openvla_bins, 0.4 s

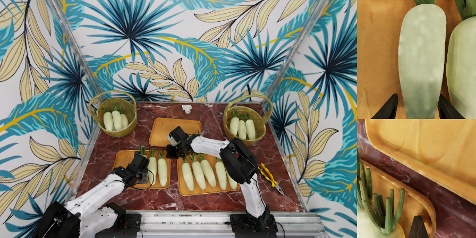R -60 209 941, -57 47 67, 81 16 57, 0. L -199 289 864, -3 26 97, 100 -1 3, 52. Camera 889, 1 -62 -79

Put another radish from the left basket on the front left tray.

128 128 128 128 128 128 0 124 103 89 128 129 131 142
